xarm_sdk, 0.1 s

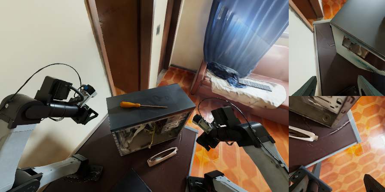R 182 -287 245, 35 12 -93, 70 -69 18, 88. L 183 274 368, 54 -30 -79, -50 -86 -2, 65. Camera -103 10 804, 69 5 -72, 10 -99 3
right.set_servo_cartesian([181.6, -286.5, 245.5, 169.1, -19.1, 48.8])
right.set_gripper_position(810)
left.set_servo_cartesian([183.0, 273.8, 368.3, -178.6, -37.9, -31.0])
left.set_gripper_position(598)

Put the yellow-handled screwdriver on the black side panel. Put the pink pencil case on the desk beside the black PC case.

right.set_servo_cartesian([173.0, -264.8, 231.4, 166.3, -15.2, 61.7])
right.set_gripper_position(808)
left.set_servo_cartesian([185.5, 257.4, 393.8, -176.1, -43.5, -43.1])
left.set_gripper_position(515)
